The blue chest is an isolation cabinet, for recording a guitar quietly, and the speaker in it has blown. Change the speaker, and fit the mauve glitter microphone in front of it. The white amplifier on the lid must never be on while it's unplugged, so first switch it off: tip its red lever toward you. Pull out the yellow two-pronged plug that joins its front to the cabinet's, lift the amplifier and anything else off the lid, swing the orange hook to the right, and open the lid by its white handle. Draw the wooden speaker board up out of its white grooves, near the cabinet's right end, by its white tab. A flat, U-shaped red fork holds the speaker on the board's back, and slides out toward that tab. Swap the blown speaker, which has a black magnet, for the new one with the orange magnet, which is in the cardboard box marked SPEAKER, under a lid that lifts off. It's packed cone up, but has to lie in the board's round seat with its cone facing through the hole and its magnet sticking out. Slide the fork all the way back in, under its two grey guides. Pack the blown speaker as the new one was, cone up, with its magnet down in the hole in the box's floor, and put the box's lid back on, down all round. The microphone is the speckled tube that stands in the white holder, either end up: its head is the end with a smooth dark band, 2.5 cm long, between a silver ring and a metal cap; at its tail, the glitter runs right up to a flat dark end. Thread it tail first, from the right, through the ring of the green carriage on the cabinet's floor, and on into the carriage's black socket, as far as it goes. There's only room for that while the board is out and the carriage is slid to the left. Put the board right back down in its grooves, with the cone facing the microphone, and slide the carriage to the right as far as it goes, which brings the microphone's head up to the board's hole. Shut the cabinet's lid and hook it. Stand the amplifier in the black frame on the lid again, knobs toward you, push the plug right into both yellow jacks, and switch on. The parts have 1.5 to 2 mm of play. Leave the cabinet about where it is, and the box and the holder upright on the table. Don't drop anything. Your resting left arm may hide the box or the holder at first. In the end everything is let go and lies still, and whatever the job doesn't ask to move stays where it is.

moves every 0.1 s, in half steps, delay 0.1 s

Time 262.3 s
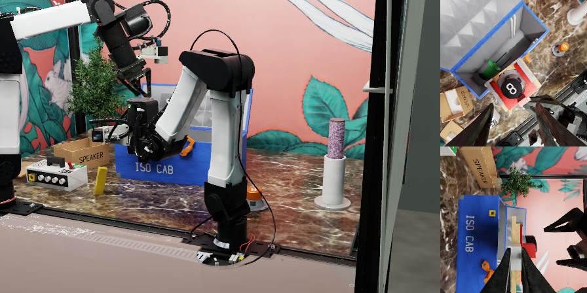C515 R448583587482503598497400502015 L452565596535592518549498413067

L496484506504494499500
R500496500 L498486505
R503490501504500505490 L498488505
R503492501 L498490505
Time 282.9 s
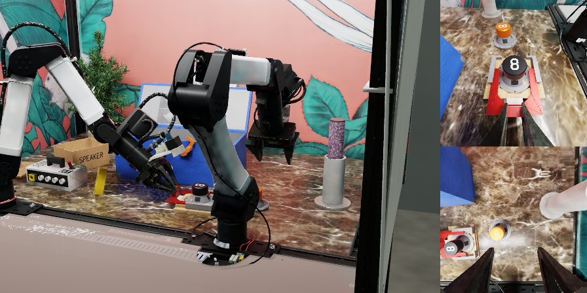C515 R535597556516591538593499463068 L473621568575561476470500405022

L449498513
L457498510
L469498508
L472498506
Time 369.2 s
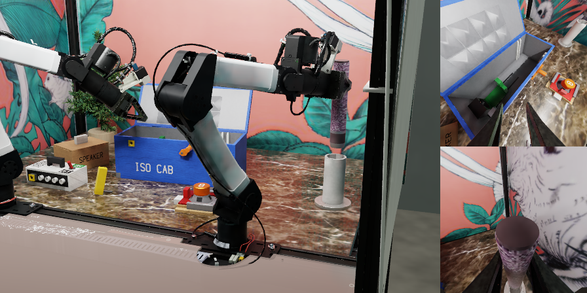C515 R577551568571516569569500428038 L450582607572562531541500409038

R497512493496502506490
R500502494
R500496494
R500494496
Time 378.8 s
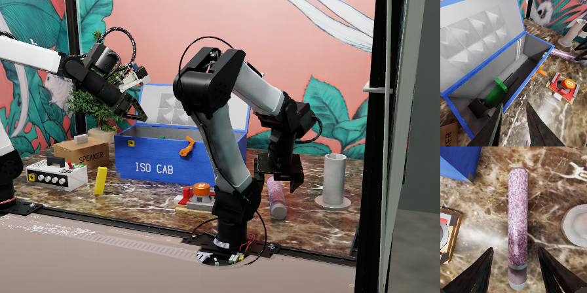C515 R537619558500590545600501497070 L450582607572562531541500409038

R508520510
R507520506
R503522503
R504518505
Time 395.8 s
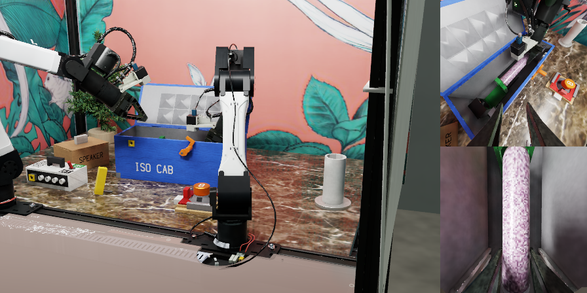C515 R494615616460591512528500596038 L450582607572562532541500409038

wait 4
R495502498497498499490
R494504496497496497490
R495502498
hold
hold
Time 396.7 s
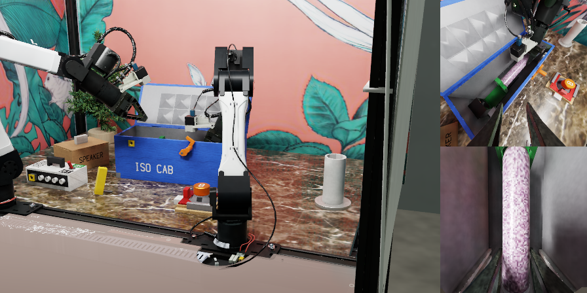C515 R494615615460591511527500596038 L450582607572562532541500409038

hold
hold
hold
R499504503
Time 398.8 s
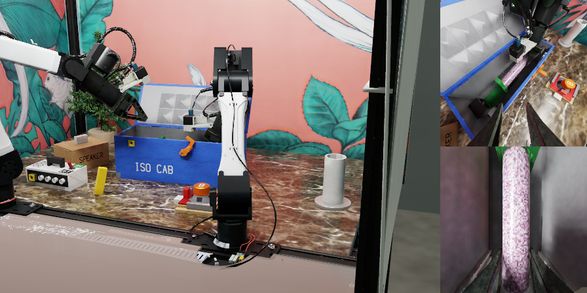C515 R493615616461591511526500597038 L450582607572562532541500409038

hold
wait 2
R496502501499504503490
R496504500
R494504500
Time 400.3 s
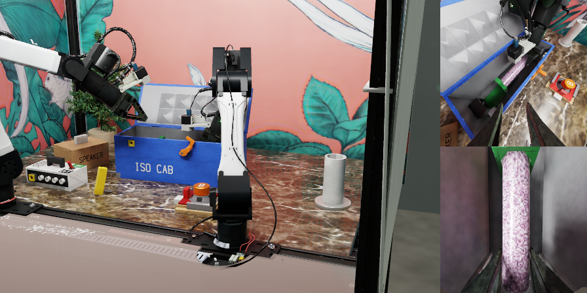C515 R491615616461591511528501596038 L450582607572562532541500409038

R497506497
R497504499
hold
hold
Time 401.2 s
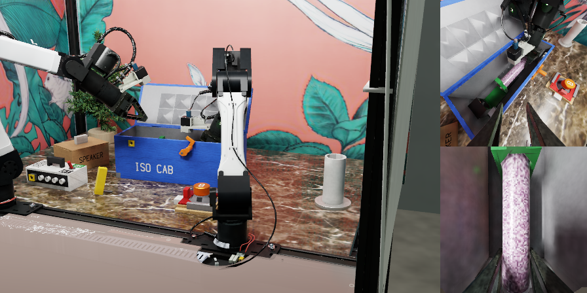C515 R489617616457589511529502596038 L450582607572562532541500409038

R471500507502502506490
R469500508502502506490
R467502510503502507490
R466502511502500506490
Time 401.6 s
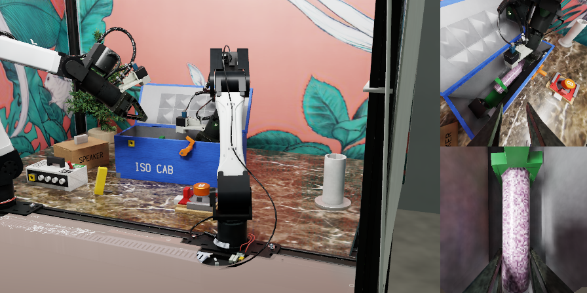C515 R485617617455589513529501596038 L450582607572562532541500409038

R462502512502500506490
R460500513
R460500513
R460498513
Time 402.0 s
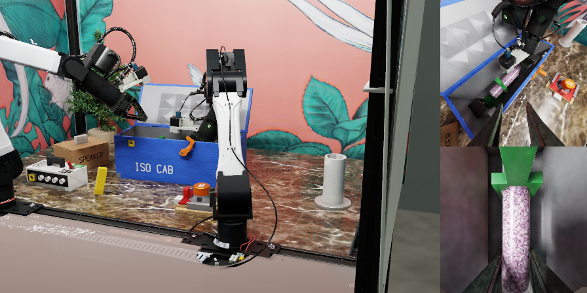C515 R480618619454588514529500596038 L450582607572562532541500409038

R462498512
R466498511
R471498509
R475498507
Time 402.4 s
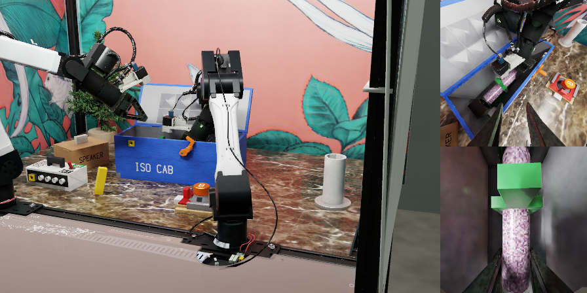C515 R474618621453587514529501596038 L450582607572562532541500409038

R477498507
R479498506
R479500506
R471500509
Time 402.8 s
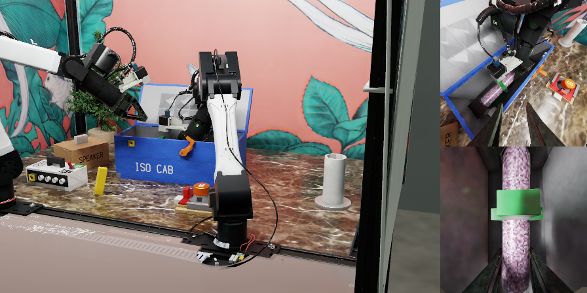C515 R472618621453587514530501595038 L450582607572562532541500409038

R466500511
R462500512
R458502514
R454502515
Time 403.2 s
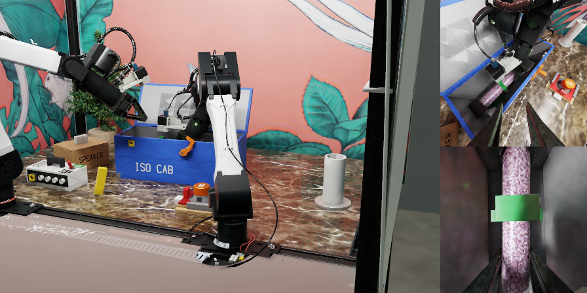C515 R472617621455588513530502595038 L450582607572562532541500409038

R449502517504498505490
R442502517504498505490
R443502519505498507490
R447502518505500507490
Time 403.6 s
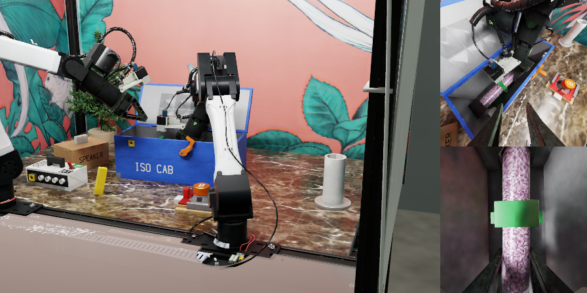C515 R471617622456589512530502595038 L450582607572562532541500409038

R451504516505498509490
R451504516505498509490
R451504516505498509490
R451504516505500509490
R450504515505498509490
R451504516505498509490
R460502513505498507490
R469500509502498506490
R477498507501496504490
R486498503
R481498505
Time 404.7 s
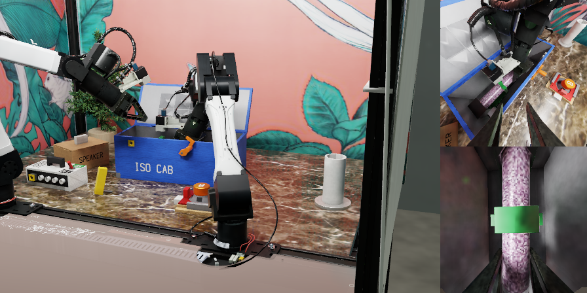C515 R471617622456589512530502595038 L450582607572562532541500409038

R477498507
R473498508
R467498510
R463498510
R457498512
R454498513
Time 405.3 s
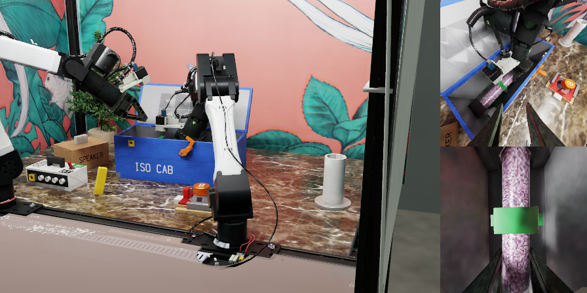C515 R471617622456589511530503595038 L450582607572562532541500409038

R448498515503496503490
R448498515503496503490
R452498514506496504490
R474498505
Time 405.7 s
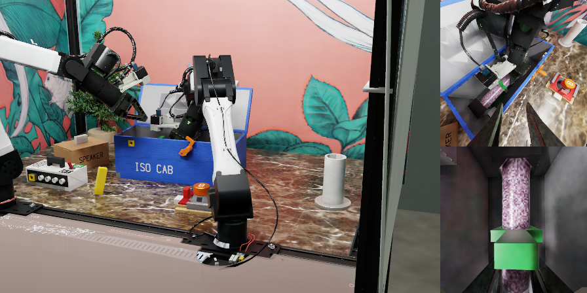C515 R467617623457589511529502596038 L450582607572562532541500409038

R480498503
R480498503
R480498503
R480498503
R481498505
R477498507
R472498506
R469498508
R465498509502498506490
R465498509502498506490
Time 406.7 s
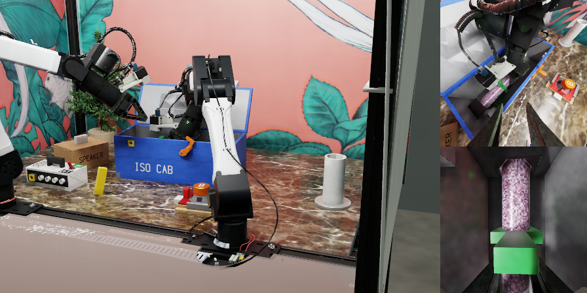C515 R466617623457590511529503596038 L450582607572562532541500409038

R465498509504498505490
R465498509505498507490
R465498509505498507490
R465498509505498507490
R465498509505498507490
R465498509505498507490
R465498509505498507490
R471498509505498507490
R477498507505498507490
R482498504505498507490
R488500502505498507490
R492500501505498507490
R490500502504498505517
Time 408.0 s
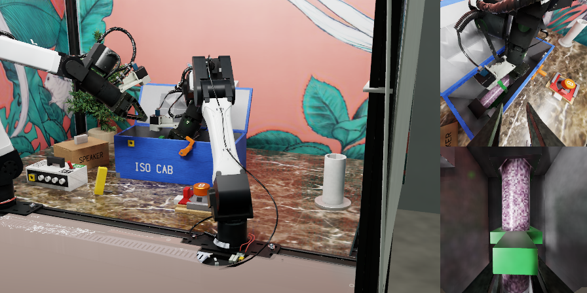C515 R466617623457590510529503596038 L450582607572562532541500409038

R490500502502498506517
R490500502502498506516
hold
R519504499
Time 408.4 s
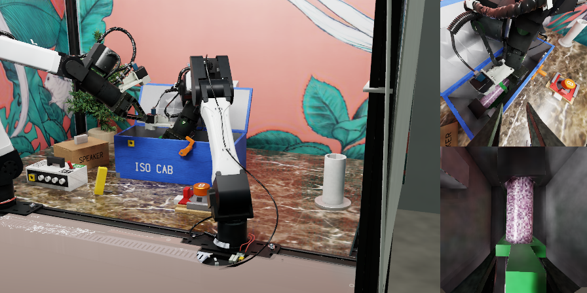C515 R462617623454588511527502596053 L450582607572562532541500409038

R522504500
R519504499
R517502500
R515500501
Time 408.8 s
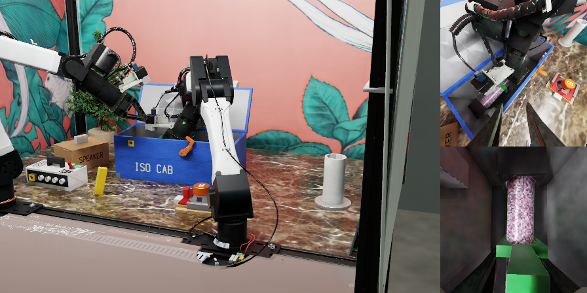C515 R463617623454588511528503596053 L450582607572562532541500409038

R511498500
R506498498
hold
hold
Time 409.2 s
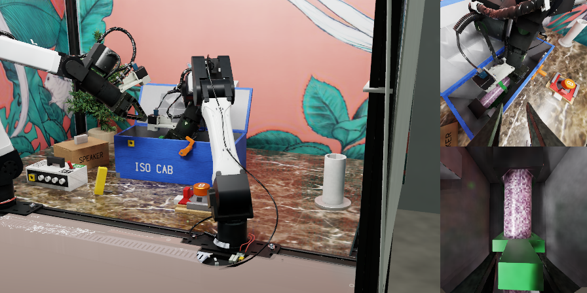C515 R464617623454588511528502596053 L450582607572562532541500409038

hold
R513464495
R523430493
R532394494
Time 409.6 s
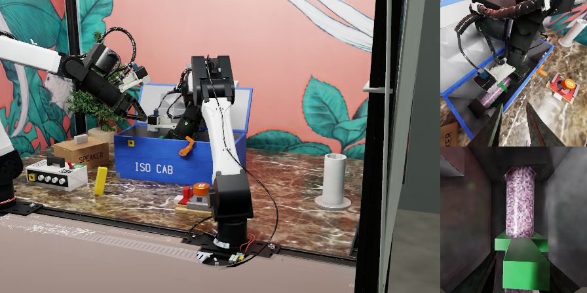C515 R465616622454589508527505596053 L450582607572562532541500409038

R536370499
R547352478508510505491
R557342453510520509491
R576362424517536517494
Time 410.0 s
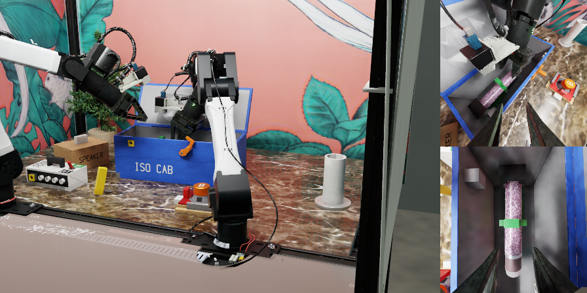C515 R473599621454588513531502595046 L450582607572562532541500409038

R587384412524550525500
R601410406533564530500
R610416422542572531500
R616416433548578531500
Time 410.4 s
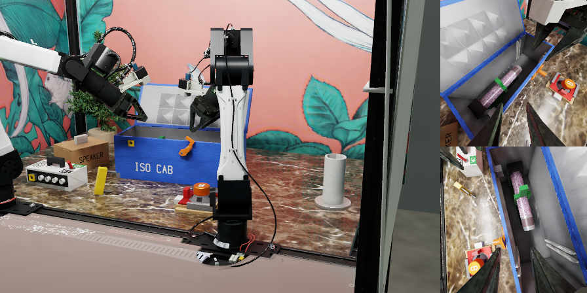C515 R491587600453582533558501581045 L450582607572562532541500409038

R618412434552580530500
R621412429554582529500
R623412424553584527500
R624416419553586523500
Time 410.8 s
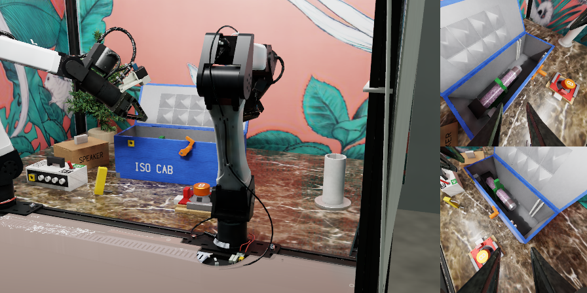C515 R512579583469566568589495545045 L450582607572562532541500409038

R626418414553588521500
R626420408553590516500
R627422405554592512500
R581438442541560506500 L538510454496518512510
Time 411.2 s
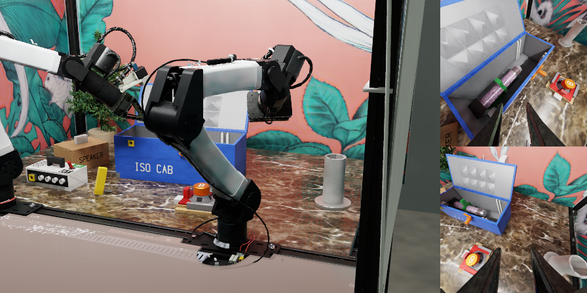C515 R535570565509546589600497491045 L450582607572562532541500409038

R537456480527528503500 L576520407492534524510
R505468509515502501500 L608528367489548534515
R504476509510500498500 L607534359491550540510
R503478507509500496500 L590544370495546544514
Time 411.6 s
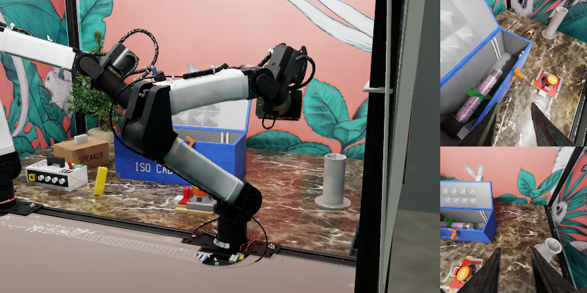C515 R539567561520539590598501478045 L464584592570570515522498402054

R503476507509500495500 L580552378499542548510
R502480506509500495500 L570584386501538549506
R501484504505498496500 L562612393504534550500
R499490503 L543628422504524544500
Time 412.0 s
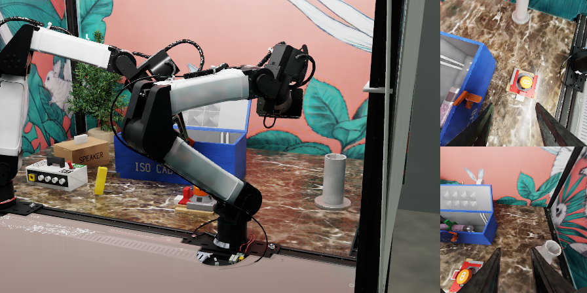C515 R540565562520536591598501478045 L482592571557582497498498400067

R498494501 L532624449504516533500
L512576481503508520500
L506530500505504509500
L505498502
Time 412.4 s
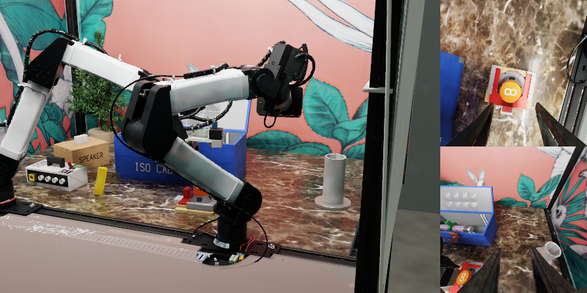C515 R539564562520535592598500479045 L487611562541591493489497401067

L504492500
hold
hold
hold
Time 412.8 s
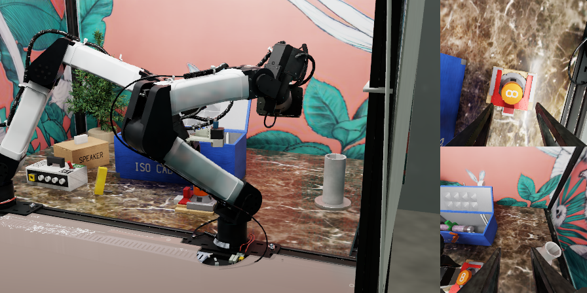C515 R539564562520535592598500479045 L488610562542591494488499401067

L496504501
L496506500
L496506500
L497504499
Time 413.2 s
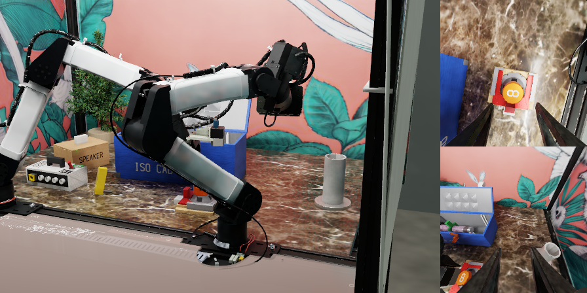C515 R539563562520535592598500479045 L487610563541591495488500401067

hold
hold
hold
L509516501
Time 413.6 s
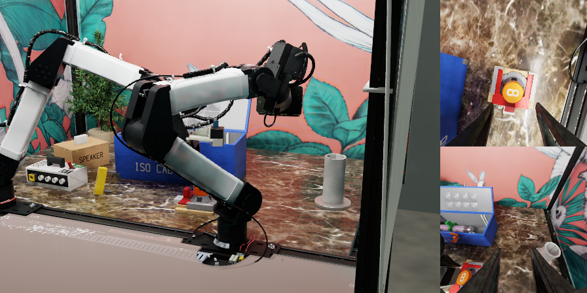C515 R539564562520535592598500479045 L487610563541591495488499401067

L514528503
L517530504
L518526504
L522514500
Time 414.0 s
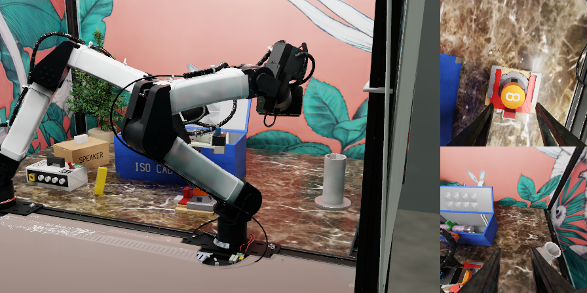C515 R539564562520535592598500479045 L488615563538592494488499401067

L522510500500500494500
L518506502500500494500
L518506502500500494500
L517506500500500494500
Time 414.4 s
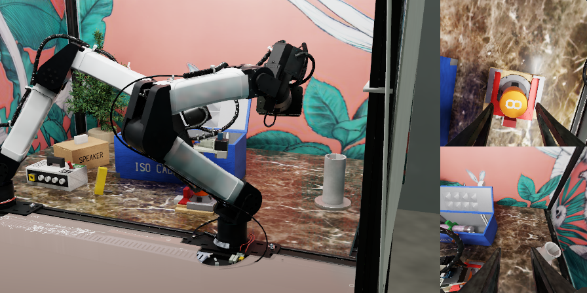C515 R539564562520535592598500479045 L489617563539592494488499401067

L517510500
L517512500
L513506501
L511502500
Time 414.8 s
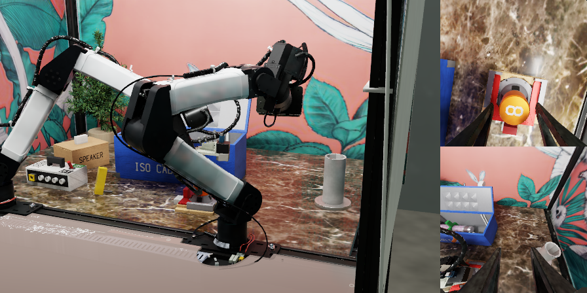C515 R539564562520535592598500479045 L490619563539592494488499401067

L511496500
L511496500
L509496501
L509496501
L507496502
